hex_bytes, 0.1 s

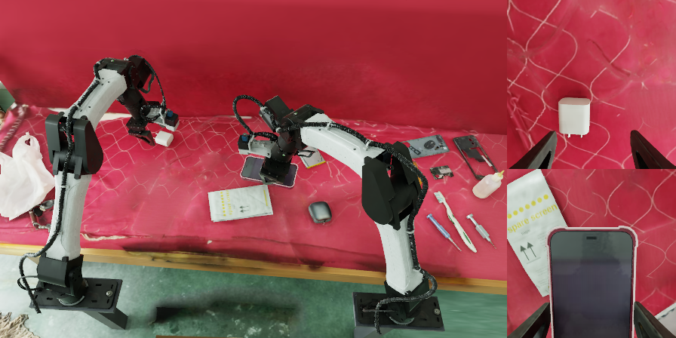R 45 840 562, -29 95 9, 26 -1 97, 78. L -296 863 710, 27 96 -6, -33 3 -94, 70. Camera 935, 0 83 56, 100 0 0

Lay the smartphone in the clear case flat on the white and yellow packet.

8187F68658258047A453880280580F7F9808802423
